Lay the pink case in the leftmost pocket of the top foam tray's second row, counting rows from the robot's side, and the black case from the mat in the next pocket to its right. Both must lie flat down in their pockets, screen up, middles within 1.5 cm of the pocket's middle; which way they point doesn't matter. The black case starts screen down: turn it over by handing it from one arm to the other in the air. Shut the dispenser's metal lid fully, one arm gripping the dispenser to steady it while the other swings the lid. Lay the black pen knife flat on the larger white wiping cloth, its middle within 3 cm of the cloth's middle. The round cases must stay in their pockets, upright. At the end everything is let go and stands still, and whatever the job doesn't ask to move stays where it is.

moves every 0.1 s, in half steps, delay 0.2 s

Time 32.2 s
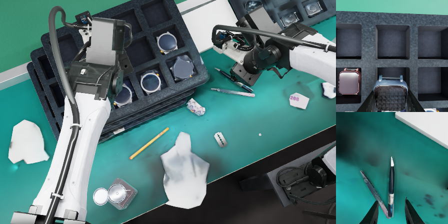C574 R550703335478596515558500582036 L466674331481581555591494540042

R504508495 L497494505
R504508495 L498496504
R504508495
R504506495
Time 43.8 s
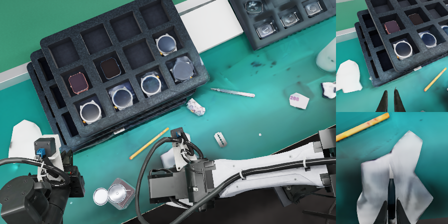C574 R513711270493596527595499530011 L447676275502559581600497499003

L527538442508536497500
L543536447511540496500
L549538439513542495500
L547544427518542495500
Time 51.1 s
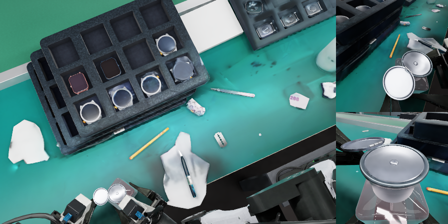C574 R473705255424528558560497580060 L461693252550547573583498445000

R500500500500500500495
R500500500500500500506 L500484500502506501500
L500468500499510502500
L496450503502514505500
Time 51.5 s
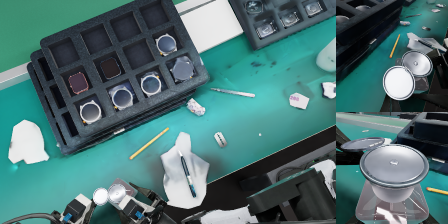C574 R473705255424528558560497580060 L461693252550547573583498444000

L490440506506518511500
L494444508507522512500
L498450510507524512500
L505458509506524511500
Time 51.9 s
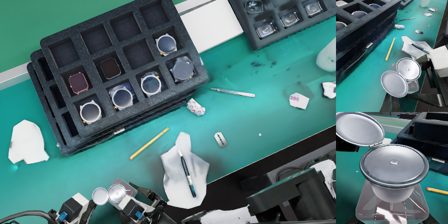C574 R473705255424528558560497580060 L462685252556547568579494439000

L511462510506524511500
L516468508504524511500
L520472509502524510500
L523480508501522507500
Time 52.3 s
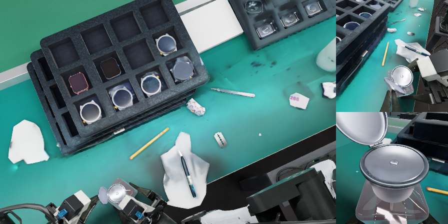C574 R473705255424528558560497580060 L465680253564548559569498427000

L526484510499522506500
L525494512497522505500
L520498514497520505500
L510498511496512503500
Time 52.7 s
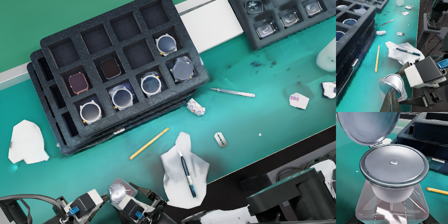C574 R473705255424528558560497580060 L470679253571550550558500419000

L505500509496510503500
L502502510500510504500
L503506512502510505500
L499502511503508504500
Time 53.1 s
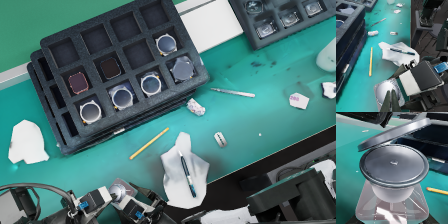C574 R473705255424528558560497580060 L473681254574551543551498414000

L499506506501506503500
L497510505
L497512505503506504500
L499512502
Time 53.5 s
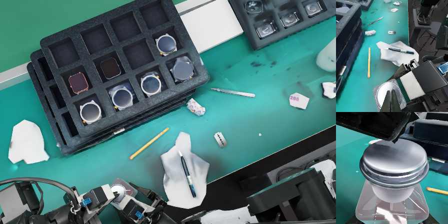C574 R473705255424528558560497580060 L474682255575552541549498413000

L500510500
L498506499
L498504499
L498504499
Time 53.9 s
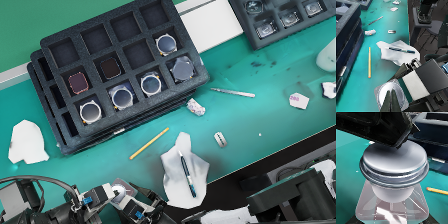C574 R473705255424528558560497580060 L474683255575552540548498412000

L498504499
hold
hold
hold
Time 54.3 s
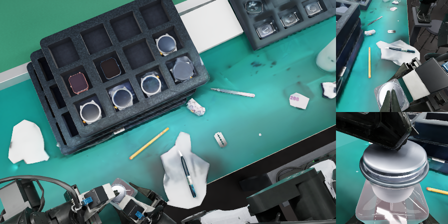C574 R473705255424528558560497580060 L474683255576552540547500412000

hold
hold
hold
L500506500
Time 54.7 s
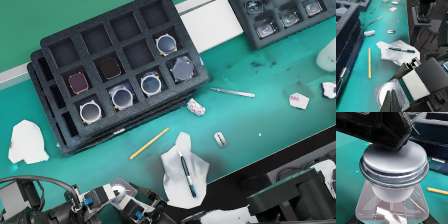C574 R473705255424528558560497580060 L474683256576551540547500412000

L500508500
L501508498
L499508497
L499508497
L499508497
L501508498
L499508497
L499508497
L499508497
L499508497
L497506496
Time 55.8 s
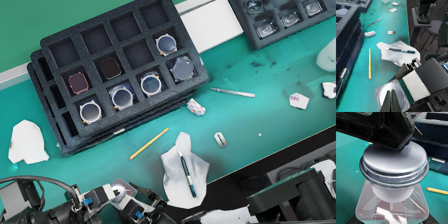C574 R473705255424528558560497580060 L474683256576550541547500412000

L497506496
L499506497
L499506497
L499506497
L497506496
R500500500500500500522 L495490497496498503500
R500502500500500500522 L491476496496496503500
R502500501500500500513 L484462501496494505500
